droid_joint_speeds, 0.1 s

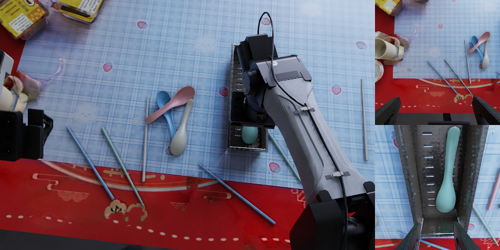R joints 17 119 100 -69 1 15, 392 -113 81, 4 -1 -100, 3 -100 1, 44. L joints 13 76 99 -85 5 12, 270 279 306, 47 1 -88, 0 -100 -2, 92. Camera 153 -3 754, 30 4 -95, 11 -99 -1

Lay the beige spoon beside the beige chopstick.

[0.74, 0.23, 0.00, 0.52, 0.40, 1.11, 0.62, 0.00, 0.00, 0.00, 0.00, 0.00, 0.00, 0.00]
